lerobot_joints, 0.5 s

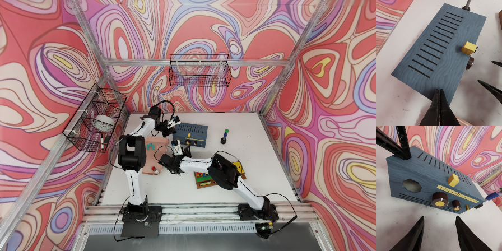R joints 65 141 104 -34 72 40, 356 78 76, 91 -31 -29, -15 -87 47, 51. L joints -6 118 95 -45 37 59, 458 151 118, 23 -63 -74, -95 -31 -2, 0. Camera -121 64 886, 64 -1 -77, -1 -100 0
{"right_j1.pos": 65.3, "right_j2.pos": 140.6, "right_j3.pos": 104.2, "right_j4.pos": -33.9, "right_j5.pos": 72.1, "right_j6.pos": 39.5, "right_grip.pos": 57, "left_j1.pos": -6.4, "left_j2.pos": 118.3, "left_j3.pos": 95.0, "left_j4.pos": -44.5, "left_j5.pos": 37.2, "left_j6.pos": 58.7, "left_grip.pos": 0}

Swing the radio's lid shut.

{"right_j1.pos": 65.3, "right_j2.pos": 140.6, "right_j3.pos": 104.2, "right_j4.pos": -33.9, "right_j5.pos": 72.1, "right_j6.pos": 40.0, "right_grip.pos": 55, "left_j1.pos": -8.2, "left_j2.pos": 116.8, "left_j3.pos": 97.0, "left_j4.pos": -45.8, "left_j5.pos": 33.9, "left_j6.pos": 50.4, "left_grip.pos": 0}
